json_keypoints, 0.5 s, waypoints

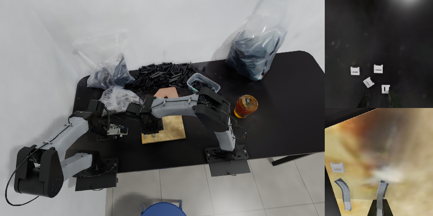R 141 33 33, 0 1 -100, 5 -100 -1, 9. L 147 231 24, 5 -28 -96, -99 11 -8, 25. Camera -173 3 854, 47 -3 -88, -10 -100 -2
{"right": {"points": [141.1, 32.5, 152.6, 140.6, 47.5, 32.6, 142.1, 19.0, 32.5]}, "left": {"points": [141.8, 265.1, 139.1, 125.0, 233.3, 22.4, 169.6, 228.5, 26.0]}}

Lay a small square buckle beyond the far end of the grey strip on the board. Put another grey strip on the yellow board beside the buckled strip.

{"right": {"points": [141.6, 33.7, 151.9, 141.4, 44.9, 32.0, 142.4, 24.9, 31.8]}, "left": {"points": [141.2, 264.4, 136.2, 121.8, 234.7, 19.4, 166.5, 229.8, 21.9]}}
